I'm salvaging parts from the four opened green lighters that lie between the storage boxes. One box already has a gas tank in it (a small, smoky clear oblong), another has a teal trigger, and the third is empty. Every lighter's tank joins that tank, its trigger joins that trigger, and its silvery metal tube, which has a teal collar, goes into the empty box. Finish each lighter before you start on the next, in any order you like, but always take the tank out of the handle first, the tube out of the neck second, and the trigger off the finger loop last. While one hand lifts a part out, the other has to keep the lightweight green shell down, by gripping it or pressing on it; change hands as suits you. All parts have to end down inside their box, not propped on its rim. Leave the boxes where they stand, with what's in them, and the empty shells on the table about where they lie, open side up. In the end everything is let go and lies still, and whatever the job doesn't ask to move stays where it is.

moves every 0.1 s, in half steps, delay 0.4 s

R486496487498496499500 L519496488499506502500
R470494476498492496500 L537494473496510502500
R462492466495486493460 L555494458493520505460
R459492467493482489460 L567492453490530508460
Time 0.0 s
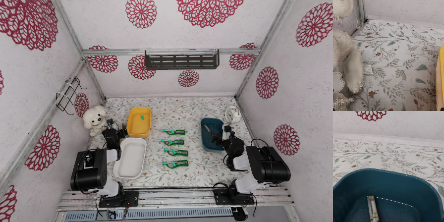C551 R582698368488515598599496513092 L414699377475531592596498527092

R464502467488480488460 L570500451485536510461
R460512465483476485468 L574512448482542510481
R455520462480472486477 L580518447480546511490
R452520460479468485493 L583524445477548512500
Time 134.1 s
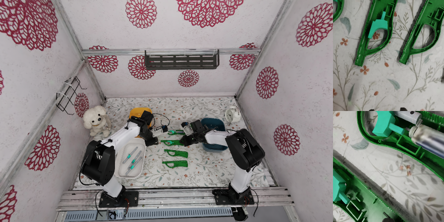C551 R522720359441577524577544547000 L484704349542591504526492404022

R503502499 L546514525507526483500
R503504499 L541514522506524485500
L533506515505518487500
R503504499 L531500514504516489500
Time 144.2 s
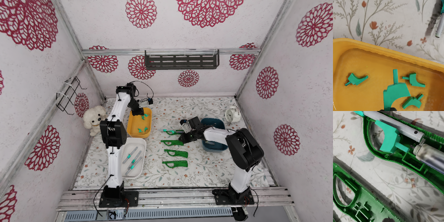C551 R519716362443579524578543546000 L455697398532594509529499404005

R503478495 L491562516506492506496
R504480493 L493570508502492504496
R504480493 L493556508505494503496
R505492491495500497500 L494524515508496502514
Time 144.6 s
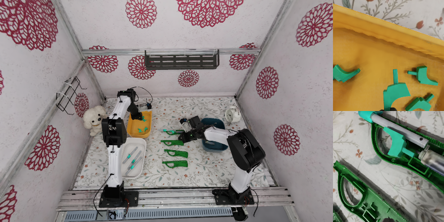C551 R519713362442577524577543547000 L452709397528596504532494405005

R506502490493500496500 L495508513508498502513
R506506490493500496500 L497498510506498501510
R505506491495500497500 L495498504
R504506493 L497498498
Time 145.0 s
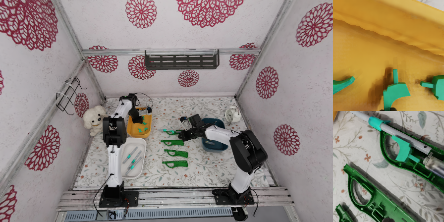C551 R518709363441577525577543547000 L451721397527596503534493406007

R503504495 L496498495
R503504495 L496486495
R504504498 L497470498
L514446492501504498500
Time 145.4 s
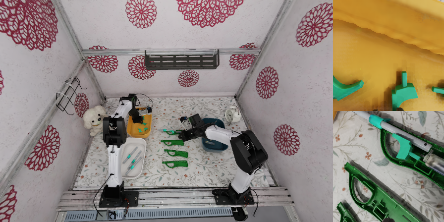C551 R519710362442578524577543547000 L451721398526596506535496406017

L531424486501506494500
L529432487503506495500
R502498508505490499500 L547430479501512491500
R505496515511482497500 L562434474500516488500
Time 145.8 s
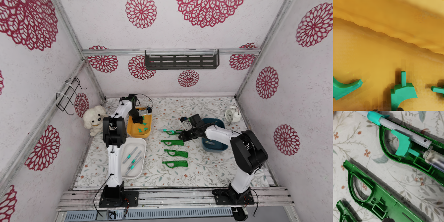C551 R519710361442578523577543546000 L451720398526596505535496406017

R509494519515476497500 L572432468498520483500
R512506519516472496522 L585440462499522481517
R512518514515470495522 L591448459500526479517
R512526512513468494516 L597458457501526478509
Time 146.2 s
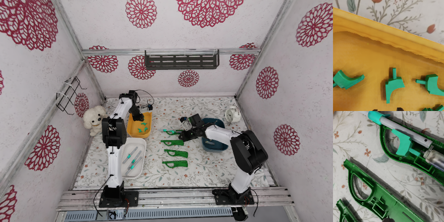C551 R519708362442578523576542550000 L455710397527596507532498405017

R509528505506474494500 L571474465499520481500
R509528505507474495500 L570498467498520483500
R509526505507472495500 L572516468499522481500
R509528508510470494500 L585526466500524479500
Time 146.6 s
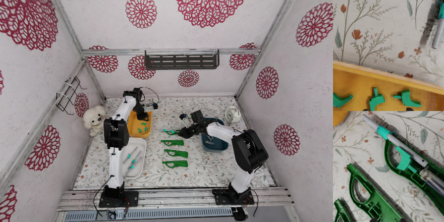C551 R520706366439576524569536563021 L467702393534594505522497403033

R510528503506478497500 L571514477504520481500
R510530503507474495500 L569518485507520481500
R510532503509470496500 L564526489509520480500
R509532508509470496500 L560530489508518482500
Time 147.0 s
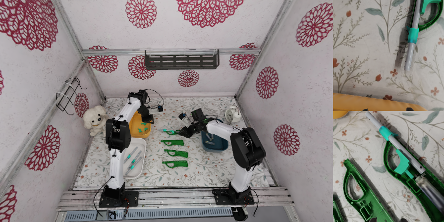C551 R521706368437575521561530573021 L476706386539592498514492401033

R514534508512466495500 L557534489507516483500
R512534507515464495500 L555528493507514483500
R510532503509468496500 L543518497506510485500
R511534504512466495500 L530506501504508489500
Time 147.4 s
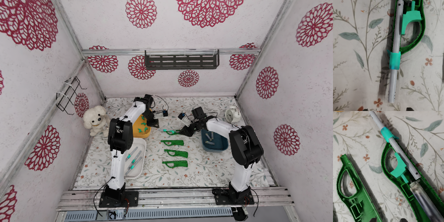C551 R522707370436574519552524582021 L484712383543590496506492400033

R513534505512460495500 L521498503503506490500
R516536509515458495500 L516498500502506492500
R514536508515460495500 L515498497501506491500
R513538498509464496500 L515498497500506493500
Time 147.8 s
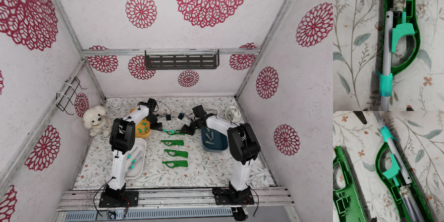C551 R523708373434574516539515591021 L489716382546589496502495400033

R512536495506468497500 L515500495500506493500
R511536497505472496500 L512500495499504495500
R513536498504472498500 L509500496
R513536498502476497500 L505502499
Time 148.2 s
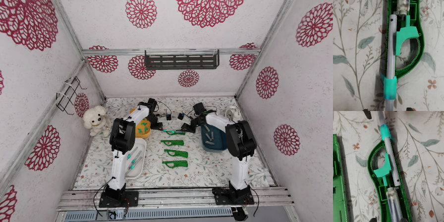C551 R525709377433573513522503598021 L490716382547588497502496400033

R511536493497482498500 L503504499
R510534487492490498500
R507532483489494498500 L500504500
R505530484488496500500 L499504502
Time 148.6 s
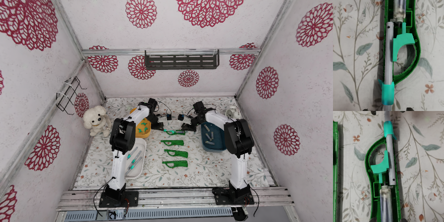C551 R525710379433573510509495599021 L492715382549587496500496400033

R505530487488498500500 L499504502
R504530489488498500500 L499504502
R504526489488500500500 L499504502
R502516492493500500500 L499504502
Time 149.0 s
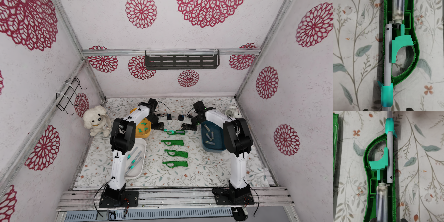C551 R526710379433574509505492600021 L492715382549587496500496400033

R500504496 L500504500
L498504499
L498506499
L498504499
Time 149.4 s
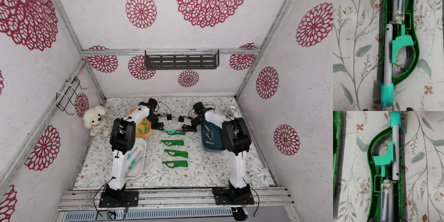C551 R527714378433574505504497600021 L492715382549587496500496400033

hold
hold
hold
hold
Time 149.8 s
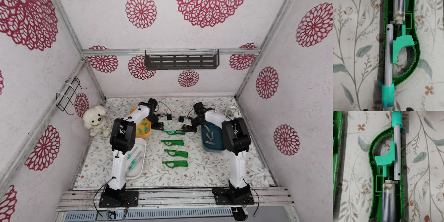C551 R526714378433574505504497600021 L492716382549587496500496400033

R501508498500500496500 L502510501502500497500
R499516497501500491500 L504520500502502492500
R499520497501500491500 L504530498501502491500
R501526498501500491500 L505534496500502493500
R503526499500500493500 L504530498
R502528497500500493500 L504526498
R502524497500500493500 L502522497
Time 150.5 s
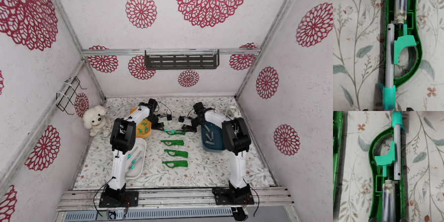C551 R527714378433574505504497600021 L492717382550586496499496400033

R501520498500500493500 L503520495
R500516500501500494500 L503516495
R500516500501500494500 L501514494
R500516500501500494500 L501510494
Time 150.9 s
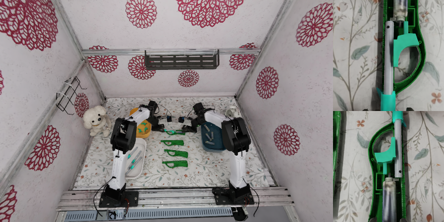C551 R527715378434575504504498600021 L493720382551586497499497400033

R501514498 L502510492
R499516497 L501510491
R501516498 L501510491
R500514500 L500508493
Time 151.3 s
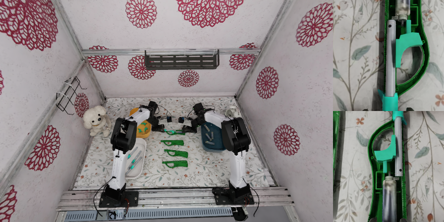C551 R527716378434575505504497600021 L493721382551586497499497400033

R500512500 L500504496
R499508502
R499504502
R499502502500500500495 L500500500500500500475
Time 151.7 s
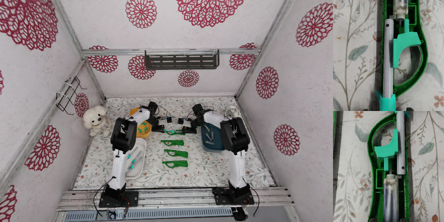C551 R527719377436577504504498600021 L493722381552585496499496400033

R500500500499500502495 L500500500500500500475
L500500500500500500487
hold
hold
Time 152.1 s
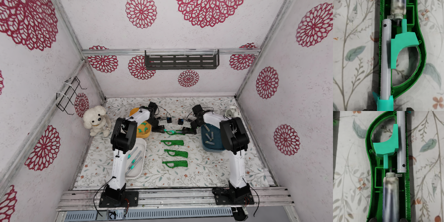C551 R527720377436577505504497600020 L493722381552585496499496400021

hold
R498500499499500502490 L500500500500500500505
R498500499499500502490
R498500499500500500493
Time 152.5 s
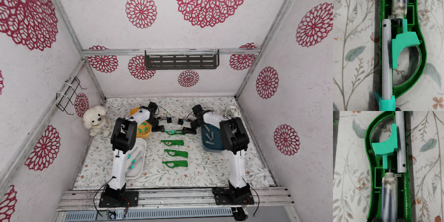C551 R527720377436577504504498600017 L493722381552585496499496400012

R498500499500500500493
R498500499500500500493
R503496502
R507492504
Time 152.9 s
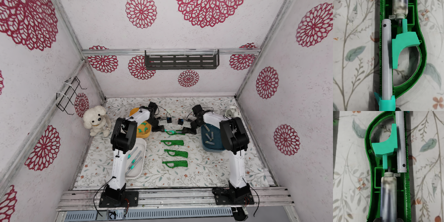C551 R527720377436577504504497600014 L493722381552585496499496400012

R510480503
R510468506
R510460506
R511452509
R511450509
R508448510
R508446510505500503490
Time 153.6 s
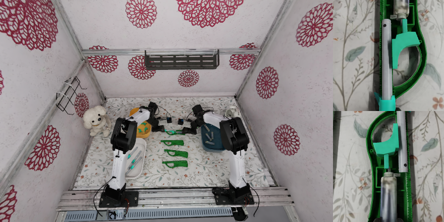C551 R528719377436577503504499600014 L493722381553585496499496400012

R507442511507500504490
R509440512507500504490
R506442510510500503490
R503446511510500503490
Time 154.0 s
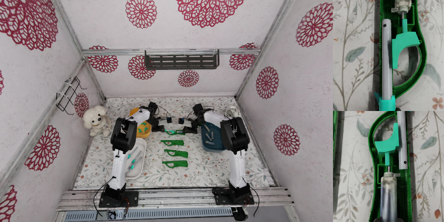C551 R528718377437577502504501600014 L493722381553585496498496400012

R501448510510500503490
R501448510511500504490
R500448512511500504490
R499448513511500504490
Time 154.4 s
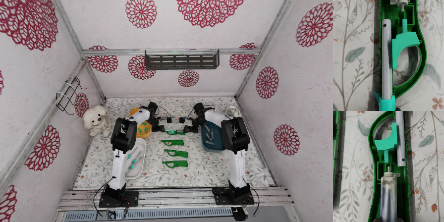C551 R529717377437578501504502600014 L493722381553585496498496400012

R500454512511500504490
R501470510507500504490
R501490503
R500504500
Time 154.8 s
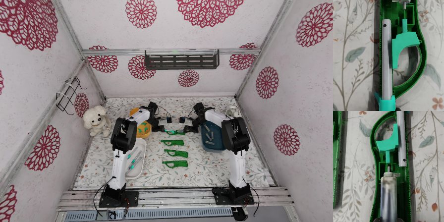C551 R529714377437577502504500600014 L493722381553585496498496400012

R499508497
R499508497
R498508499
R498508499
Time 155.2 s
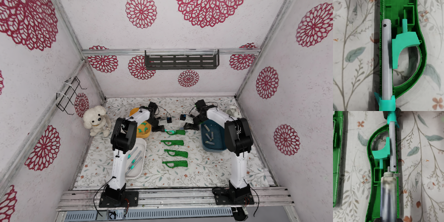C551 R530709379435576506504496600014 L493722381553585496498496400012

R500508500
R500508500
R500508500
R500508500
R500508500
R526494492498506496490
R552480486498512496490
R550480485498512496490
R563462479499520495490
R566446478501524491490
R563448476500526488490
R572448480499532486490 L500500500500500500516
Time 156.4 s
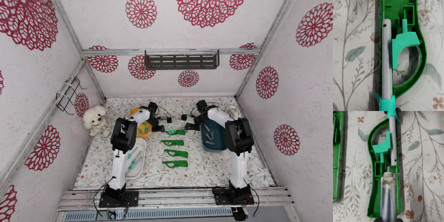C551 R535710378436577506508499600014 L493722381552585496499496400012

R579456477495536485490 L500500500500500500516
R571468474495534485490 L500500500499500502511
R577468476493538484490
R579466472493540484490
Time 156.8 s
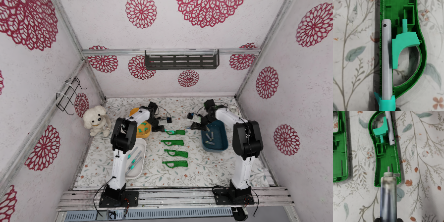C551 R543702376438577514519498598014 L493722381552585496499496400017

R571472474495534485490
R578478474495538485490 L501496503501500505500
R584488471493540484490 L501496503502498513500
R574496472493536484490 L503494502502498513500
